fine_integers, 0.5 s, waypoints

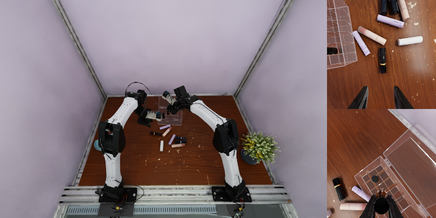R 484 19 149, 41 53 -74, 79 -61 0, 18. L 379 140 125, -6 -37 -93, -98 21 -2, 40. Camera -116 46 872, 64 1 -77, -1 -100 -2
48386,1878,14900,-23983,-11780,-9230,1768,37906,13982,12543,17739,-22009,3676,3957

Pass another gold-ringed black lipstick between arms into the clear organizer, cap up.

48304,1772,14328,-24193,-11663,-9034,0,37998,13887,12414,17718,-22006,3609,4032
